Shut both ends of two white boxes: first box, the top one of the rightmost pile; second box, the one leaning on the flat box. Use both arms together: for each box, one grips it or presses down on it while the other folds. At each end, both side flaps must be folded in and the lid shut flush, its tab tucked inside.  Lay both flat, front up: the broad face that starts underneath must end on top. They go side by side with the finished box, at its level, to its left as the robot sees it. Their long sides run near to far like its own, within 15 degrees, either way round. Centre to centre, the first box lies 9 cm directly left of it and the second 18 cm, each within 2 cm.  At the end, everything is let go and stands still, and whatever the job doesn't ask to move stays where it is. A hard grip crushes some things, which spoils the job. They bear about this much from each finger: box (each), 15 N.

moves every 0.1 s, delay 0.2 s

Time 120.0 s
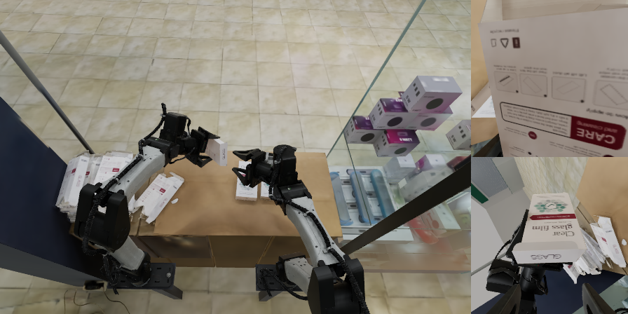C558 R502678360423532555498585448057 L486691380572559537528427562077

R498497502503498500500
R499498502
R500498503
R500499502
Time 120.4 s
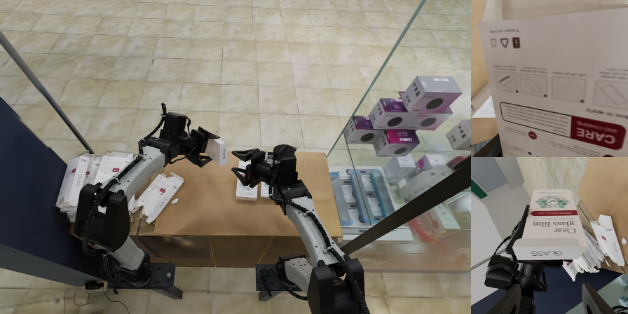C558 R501677359421530553499586450057 L486691380572559537528427562077

R501499502
R500498501
R500498501
R500498501
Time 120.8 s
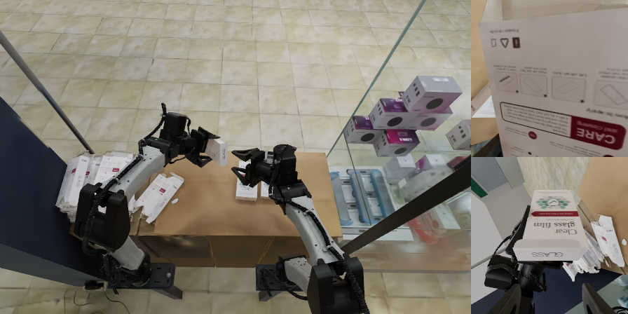C558 R501677360421530553500587450057 L486691380572559537528427562077

R500498501
R500499501 L498497506517505509500
R501500501499501500500 L496494512534511518500
R503498499499502499500 L495493513547516525500
R505496497498504498500 L495493509553519529500
R506494496498505498500 L496489506556520532500
R508491495499506497500 L496484507559521533500
